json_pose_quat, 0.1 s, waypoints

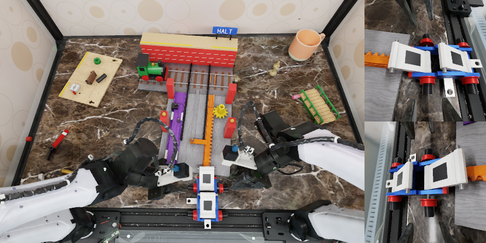R 116 -129 58, -33 63 -71, 91 0 -42, 31. L 107 26 56, -6 -76 -64, -100 1 9, 31. Camera -3 5 702, 43 3 -90, 1 -100 -3
{"right": {"position": [0.116, -0.129, 0.058], "rotation": [0.373, -0.703, -0.600, -0.086], "gripper": 0.031}, "left": {"position": [0.107, 0.026, 0.056], "rotation": [0.326, 0.652, -0.630, 0.269], "gripper": 0.031}}

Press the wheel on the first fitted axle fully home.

{"right": {"position": [0.113, -0.132, 0.055], "rotation": [0.370, -0.708, -0.597, -0.073], "gripper": 0.032}, "left": {"position": [0.105, 0.029, 0.053], "rotation": [0.323, 0.656, -0.632, 0.258], "gripper": 0.032}}
